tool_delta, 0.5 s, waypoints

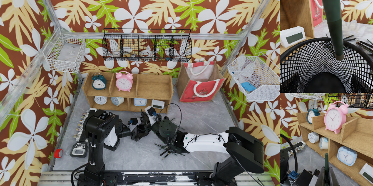R 26 673 409, -61 13 78, 79 -2 61, 7. L 29 826 406, 92 19 35, 35 -1 -93, 83. Camera 872, 1 77 64, 100 -1 0

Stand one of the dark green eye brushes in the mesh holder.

R451499500501506501493 L500500500500500500494
